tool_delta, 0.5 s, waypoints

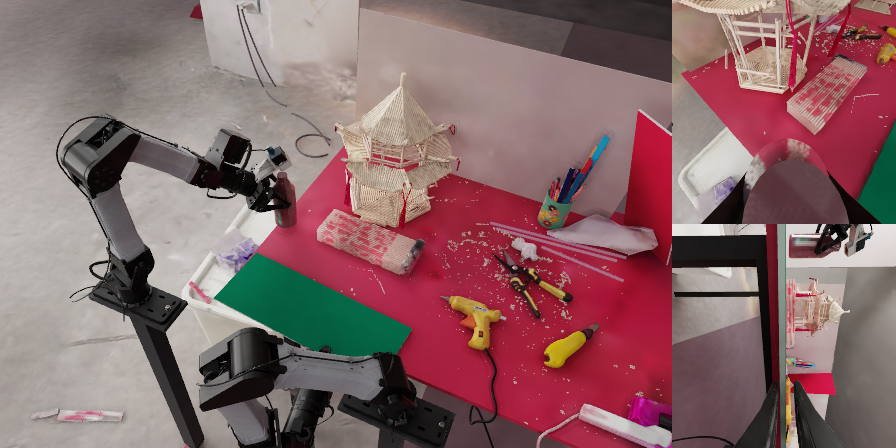R -24 1056 654, 29 1 96, 1 -100 1, 18. L -130 957 1029, 78 60 21, 26 -1 -97, 55. Camera 1062, 0 71 70, 100 0 0

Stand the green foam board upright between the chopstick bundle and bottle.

R492497503499499499490 L500501500500501500487
